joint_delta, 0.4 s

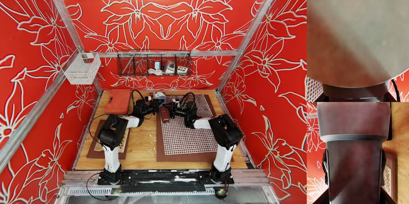R joints 23 109 52 57 -50 98, 389 -4 187, 31 95 -1, -12 3 -99, 55. L joints -24 111 57 48 36 -90, 434 4 182, 50 -86 -7, 7 -3 100, 58. Camera -136 63 872, 65 1 -76, 0 -100 -1

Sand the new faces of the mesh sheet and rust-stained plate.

R501494498558503489459 L497508498502499494460
